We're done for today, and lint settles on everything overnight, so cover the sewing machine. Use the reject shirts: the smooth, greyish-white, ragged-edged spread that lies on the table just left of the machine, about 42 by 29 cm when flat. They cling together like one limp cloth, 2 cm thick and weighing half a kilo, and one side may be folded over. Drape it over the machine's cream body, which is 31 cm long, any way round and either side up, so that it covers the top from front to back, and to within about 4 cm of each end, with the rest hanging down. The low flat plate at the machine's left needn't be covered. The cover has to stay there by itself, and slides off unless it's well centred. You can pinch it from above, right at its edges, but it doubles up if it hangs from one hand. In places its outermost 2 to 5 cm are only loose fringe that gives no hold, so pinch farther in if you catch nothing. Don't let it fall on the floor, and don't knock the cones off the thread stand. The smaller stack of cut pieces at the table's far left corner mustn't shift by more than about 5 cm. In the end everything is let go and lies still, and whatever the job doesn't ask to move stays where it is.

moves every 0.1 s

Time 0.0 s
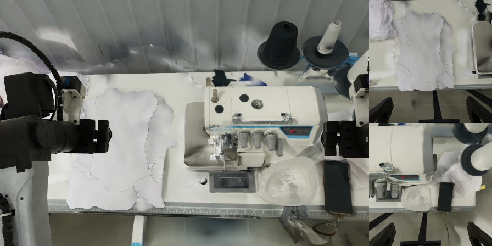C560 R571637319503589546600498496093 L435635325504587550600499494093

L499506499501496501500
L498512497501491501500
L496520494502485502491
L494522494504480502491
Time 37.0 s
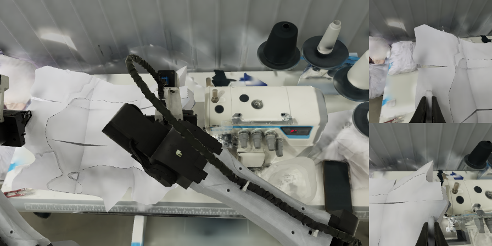C560 R486627334507555583600497494009 L401627337510561579599501487009

R532477502504499503491 L528492500
R531484504503500502491 L528494501499497499492
R538486505503500501491 L534493501499497498492
R532483503503500502491 L527494499499497499492
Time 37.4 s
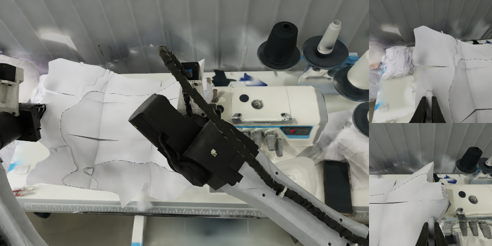C560 R497623335508553584600496494009 L412623338512559580599500485009

R534478502505500503491 L526492499500496500492
R535476504506500503491 L526492500499495501492
R541478505505501503491 L532491501499496501492
R533481505504501503491 L523493500499495501492
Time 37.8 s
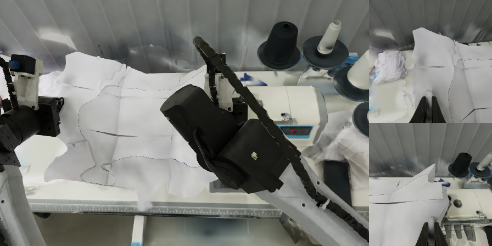C560 R507618335507552585600495495009 L425619338516557580598499482009

R534481506505501504491 L522492500500494501492
R537482508506502504491 L522492501499493502492
R542482509506502504491 L529490502499493503492
R533481508506501505491 L520490501500493504492
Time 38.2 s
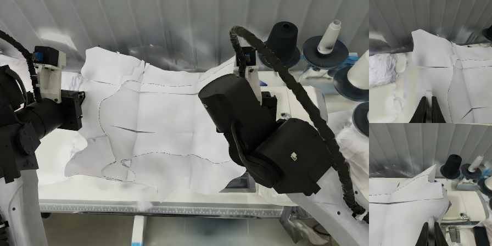C560 R519616335508552585600494494009 L437616340519557580598497479009

R533479509506501506491 L518491501500492504492
R535481512507501506491 L518494502499490505492
R541483514506501506491 L525494504499491505492
R532484512506501505491 L516496504499491505492
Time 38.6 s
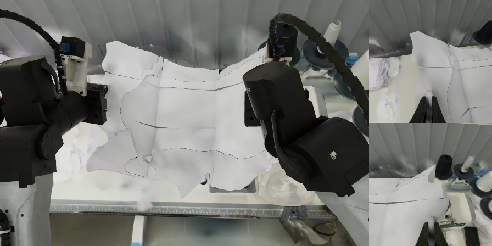C560 R532614337509553584600494494009 L450612341521556580597497477009

R530481513507500506491 L513501507498490505492
R533482516508501506491 L514505509496488506492
R539483517507501506491 L522506510496489506492
R532483514508501506491 L512505508497489506492
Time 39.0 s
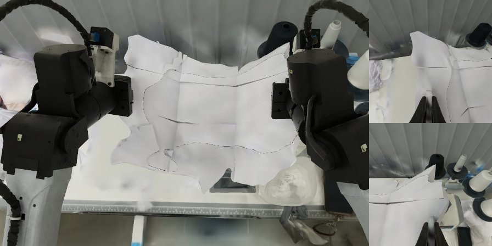C560 R544614339509556582600495493009 L462612344522557579597496476009

R530482514508499505491 L510506507497488506492
R533481516509499505491 L511505507497488507492
R541481518508500505491 L519504508497489507492
R531480516509500504491 L510505507497488508492
